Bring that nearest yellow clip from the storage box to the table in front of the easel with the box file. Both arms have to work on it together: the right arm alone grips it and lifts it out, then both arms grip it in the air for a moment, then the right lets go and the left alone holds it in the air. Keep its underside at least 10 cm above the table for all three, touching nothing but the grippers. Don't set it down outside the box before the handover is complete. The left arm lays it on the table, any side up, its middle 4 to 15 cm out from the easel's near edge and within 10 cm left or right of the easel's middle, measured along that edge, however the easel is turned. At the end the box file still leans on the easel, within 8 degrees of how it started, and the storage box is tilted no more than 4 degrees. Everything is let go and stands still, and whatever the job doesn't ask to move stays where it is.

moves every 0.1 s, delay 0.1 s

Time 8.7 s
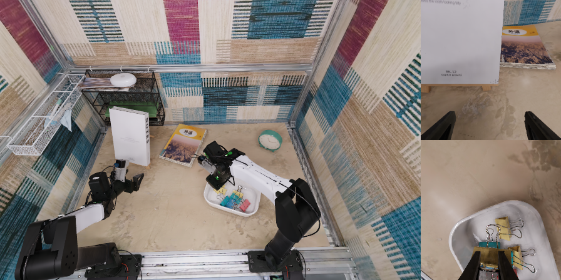C551 R500696346474594522565500576019 L409701362539547579591491461079

R478457501510483527490 L534479492504528499500
R476467500510482527490 L536481490503528499500
R475475500510482527490 L537482489503528499500
R475477501511482528490 L538483487502528499500
R473475503512482530490 L540483486502528498500
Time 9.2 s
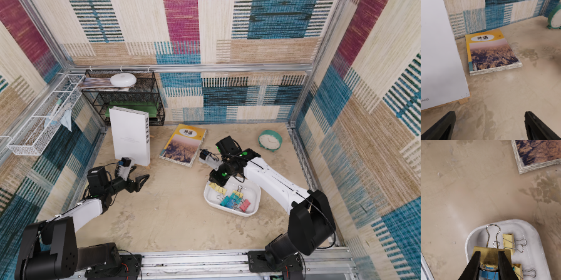C551 R496689346449583521552510585019 L418696361559544568578492437079

R471472504514482531490 L540485485502528498500
R469470504515482532490 L539487484501528498500
R468470504515482532490 L537489484500528498500
R468469504516482532490 L537487484500528498500
R468470505516482532490 L536487483500528497500
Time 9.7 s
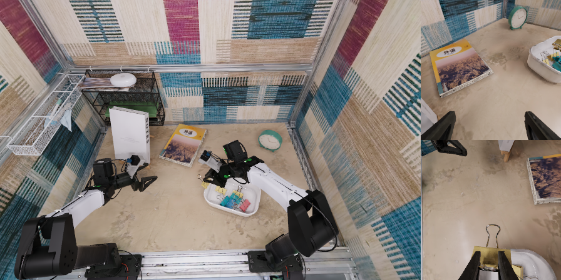C551 R487687347421559516531517594019 L433690359579542545551495414079

R468474504515482532490 L536487482500528497500
R470477504514482531490 L535488481499528497500
R472476503514483530490 L533488481499526497500
R476473503513485527490 L529489481499523497500
R480472502513487524490 L524491482498520496500
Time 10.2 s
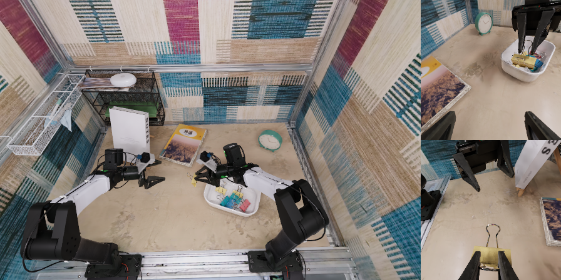C551 R478687348406534506512515598019 L444686357588541522526496403079

R486473500511490518490 L516493485498514496500
R489476499509491516490 L513494487497512497500
R491480498508492514490 L512493487497511497500
R491485498506493512490 L513491489498511497500
R492487497506493511490 L513492489498511496500
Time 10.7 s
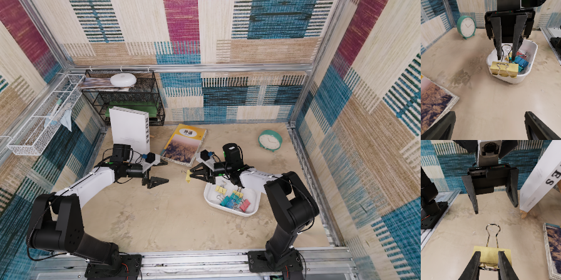C551 R473683349401515499500508600019 L450684355591541508510497401079

R492486498506493511490 L512493489497510496500
R493486498506494511490 L512493490497510496500
R494487498505494510490 L510492490497509496500
R496487497505496507490 L508492491497507496500
R497487497505496505490 L505494491497505496500
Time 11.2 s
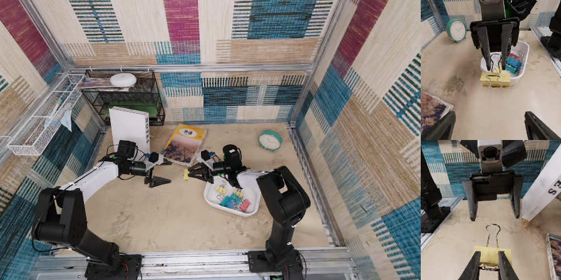C551 R471683350400507496496506600019 L454683354591541501502498400079

R498488496504497504490 L504495492497504496500
R498490497504498503490 L504495493497503496500
R498491497503498503490 L504495494496503497500
R498493497503498502490 L504495494496503497500
R498495498 L503495495497502497500
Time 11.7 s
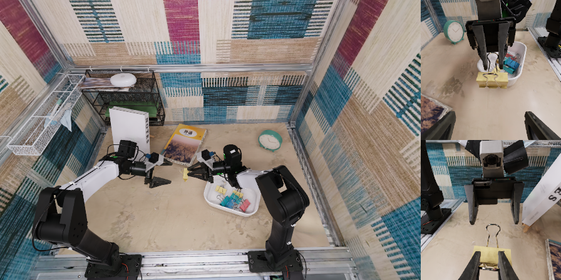C551 R471681350400504494494503600019 L454683353591541498500497400079

R499497498 L502496497498501498500
R499497499 L501498498
R499497500
R499497500
R499498500
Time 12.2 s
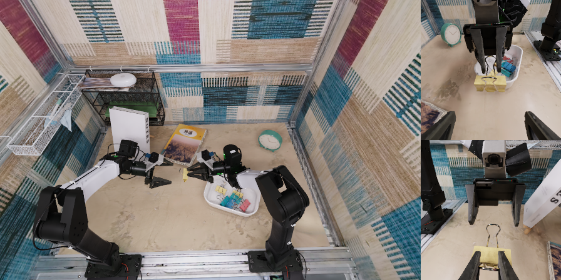C551 R471680349400503493493502600019 L455682352592538496498495400079

R499498501
R500498501
R500498501
R500498501
R500498501
R500498501
R500498501
R500498501
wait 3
L511504500500502500500
L521507499
L526510500500503501500
L518511503
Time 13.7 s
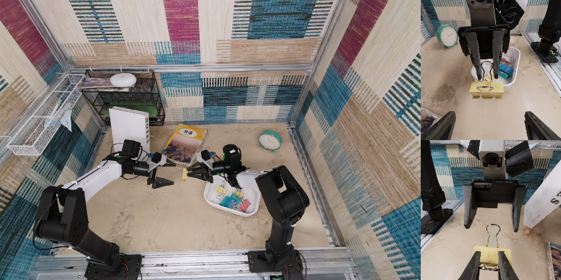C551 R471680349400503492492502600019 L459682350592538493494494400079

L513511507
L511513508499499502500
L512514506
L511515505
L509512506
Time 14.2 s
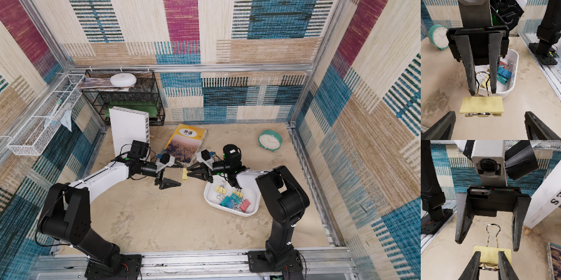C551 R471680349400503492492502600019 L466683350592538490492493401079

L508511506501499502500
L508512506
L508513506
L506511506
L503510506
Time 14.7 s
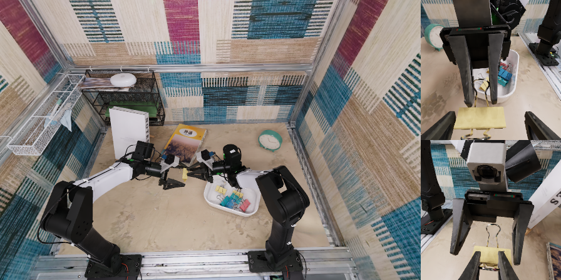C551 R471680349400503493493502600019 L469684350592538489491492401079

L501509506
L500510505
L500510504
L499510504
L499509503
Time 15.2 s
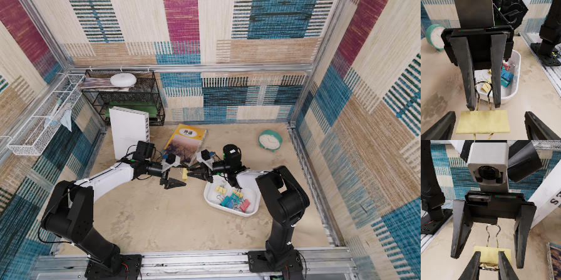C551 R471680349400503493493502600019 L470685351592539490492493401079

L500506502
L500502502
hold
hold
hold
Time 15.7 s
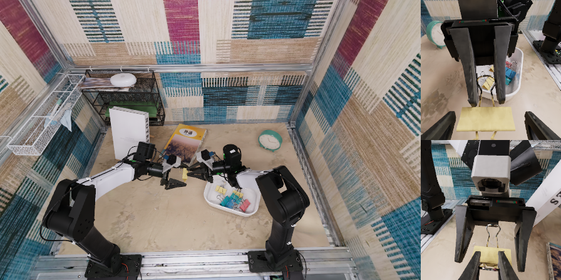C551 R471680349400503493493502600019 L470687351591540491493493400079

hold
L500500500499501500460
L500499500499501500460
L500499500499501500470
L500498499499501500482
L500498499499501500482
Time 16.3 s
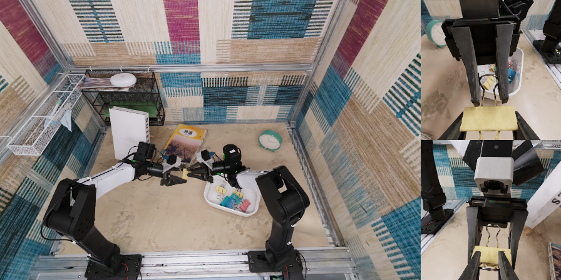C551 R471680349400503492492502600019 L470687352591540491493493400049

L500498499499500500482
L500499499
hold
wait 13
R500500500500500500540
R500500501500500500540
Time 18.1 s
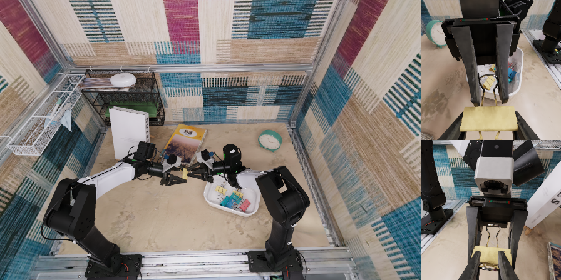C551 R471680349400503492492502600022 L470687352591540490493493401049

R500500500500500500533
L500498500503501499490
R500503499 L500498500504501499490
R500503499 L500498500504501499490
R501503499 L500498500503501499490
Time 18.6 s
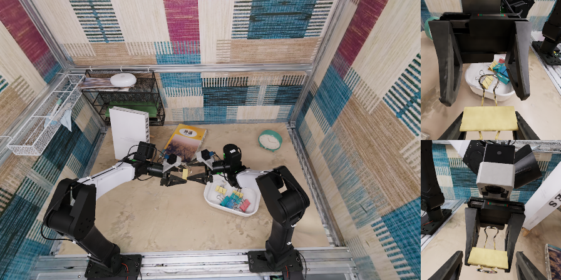C551 R471679349400503493493500600059 L470688351591540490494489401049

R500503499 L501497501504501499490
R511502498498503499500 L501497502504501499490
R521502498498507500500 L500497501503501499490
R530501496498509500500 L485500502502500504490
R533499497499510500500 L470503504500498509490
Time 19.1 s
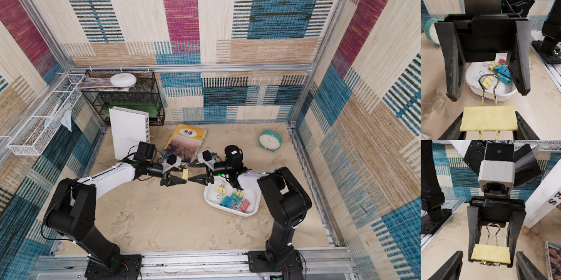C551 R473680348400503495495501600059 L470688351591540490492492401049

R532497498500510500500 L458505505499497513490
R522498498500507500500 L465504505499497511490
R525500497499508500500 L464508501498498514490
R530502496498510500500 L460512498496498516490
R539502495498513500500 L453511501496497518490
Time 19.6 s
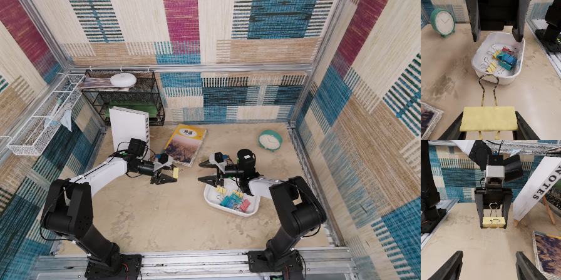C551 R484678348400503507507500600059 L458688353587548493495494400049

R529499497499510500500 L461512500495497515490
R515499498500505501500 L461515497494498515490
R505503499 L459518496492499516490
R503507498 L451518499492497518490
R502508498497501499500 L460516499492498515490
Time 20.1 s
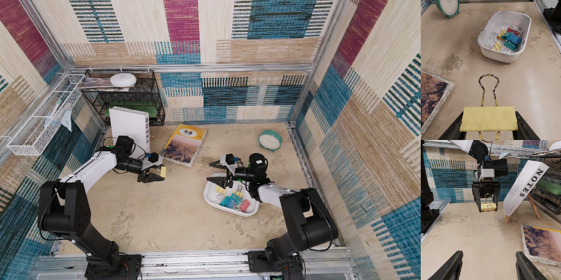C551 R492676348401502516516499599059 L443688356579561498500496400049

R501508498496501499500 L461517495492498516490
R501507498497500499500 L459517494491499516490
R501505499 L450518497491497518490
R501504499 L460516497491498514490
R501503500 L460517494490498515490
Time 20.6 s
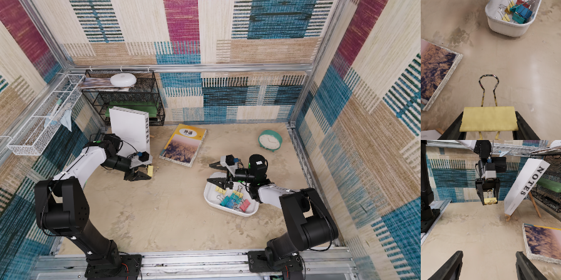C551 R492677347401502516516500599059 L428690358568573501505496400049

R501503500 L458517493490498515490
L450517495490497517490
L460515494491497514490
L461519493490498515490
L460522492490498517490
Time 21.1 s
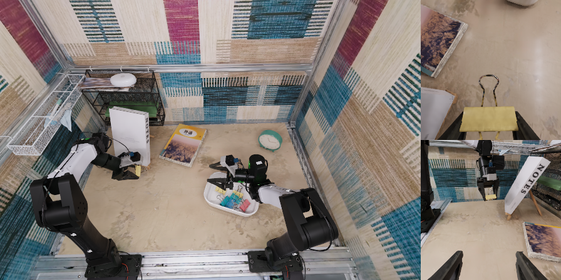C551 R493678347401503516516501599059 L414693360556583502510496401049

L454525494490496518490
L453532495490495520490
L455537496491495521490
L459539497491496521490
L462545495491495522490
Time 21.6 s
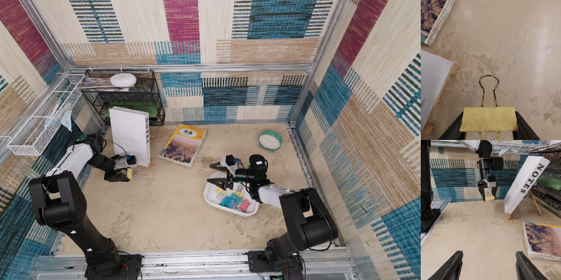C551 R493678347401503517517502599059 L401700360539592502514496401049

L465548494491493522490
L469546494491493521490
L473541496492493517490
L477536497493494514490
L481532496494495511490
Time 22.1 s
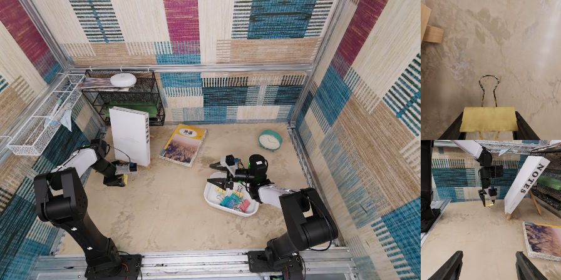C551 R493678347401503517517502599059 L390714361518598500520497402049

L485528494494495509490
L488521494494496507490
L491520493493496505490
L493520492493496504490
L494521490492496503490
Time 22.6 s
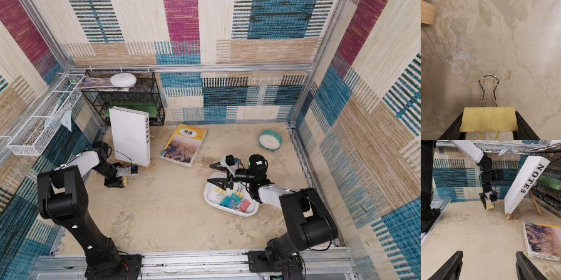C551 R493678347401503517517501599059 L388718362512599502521499402049

L495522489492497503490
L495521489492497503490
L495520489493497503490
L495517489493497503490
L495515489493497503490
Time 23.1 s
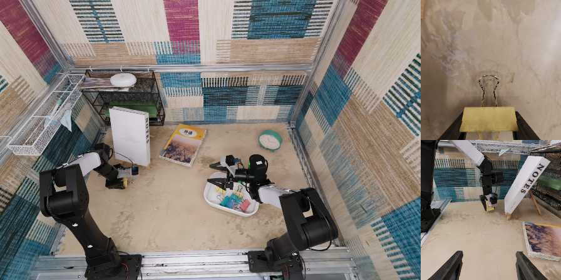C551 R493678347401503516517501599059 L388722362512599502522499402049

L495513490492497503490
L496513489492497502490
L496513488492497502490
L496511488492497502490
L497509489493497502490
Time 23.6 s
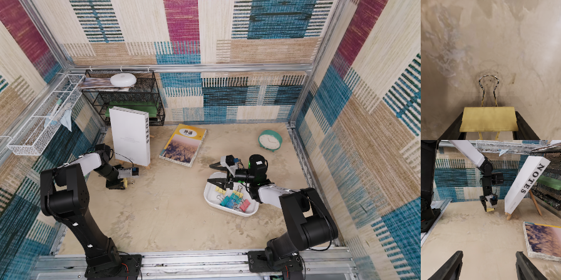C551 R493678347401503516516501599059 L387723361511599501522498402049

L498506491494498501490
L499502493496499501490
L500501496
L500500497
L500500498
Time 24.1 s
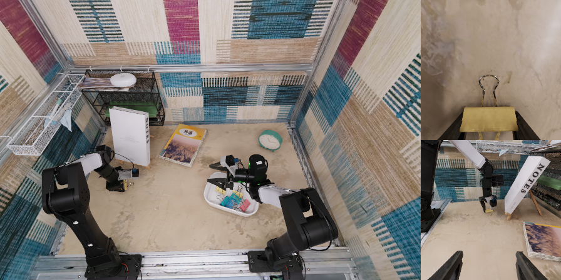C551 R493678347401503516516501599059 L386725360509600496524494403049

hold
hold
hold
hold
hold
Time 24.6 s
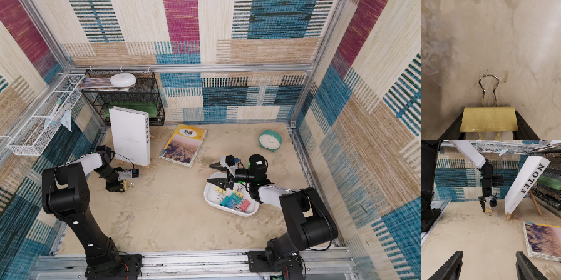C551 R493678347401503516516501599059 L386725359509599495525493403049

L500503501
L500505501
L500508501
L500510501
L500500500
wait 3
L500498500500500500526
L500496500500500500526
L500485500500500500520
L500474502
